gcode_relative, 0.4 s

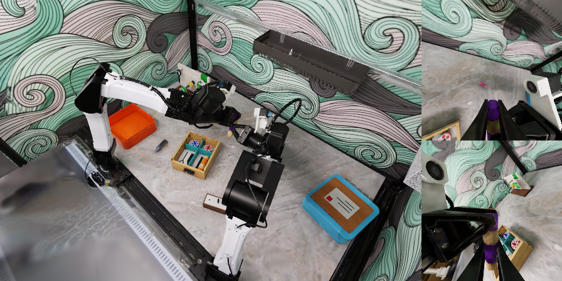R 379 -20 200, 5 100 -8, 63 -9 -77, 19. L 410 -4 229, 86 -21 -47, -2 -93 37, 19. Camera -96 -360 821, 46 44 -77, 69 -72 0

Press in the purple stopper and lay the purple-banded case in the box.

T1 G91 G1 X0.3 Y0.3 Z0.2 A0.1 B-0.2 C-0.1 S8.1
T2 G91 G1 X-0.1 Y-1.7 Z1.1 A0.0 B0.0 C0.0 S7.4
